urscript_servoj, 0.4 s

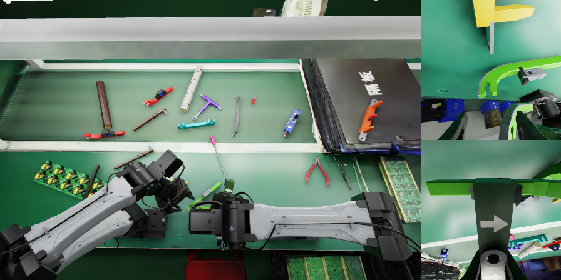R joints 90 81 59 -67 25 -78, 70 -39 127, 42 0 -91, 18 98 9, 26. L joints -43 58 31 -56 31 -82, 56 102 83, -26 -45 -85, 63 -75 20, 57. Camera 3 5 773, 38 2 -92, 1 -100 -2
servoj([1.5748, 1.4222, 1.0221, -1.1680, 0.4375, -1.3687]) # right
rq_move(185) # right
servoj([-0.7506, 1.0169, 0.5475, -0.9692, 0.5346, -1.4399]) # left
rq_move(103) # left

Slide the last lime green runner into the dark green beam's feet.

servoj([1.5834, 1.4264, 0.9918, -1.2055, 0.4434, -1.3772]) # right
rq_move(255) # right
servoj([-0.7511, 1.0269, 0.5439, -0.9648, 0.5476, -1.4392]) # left
rq_move(100) # left
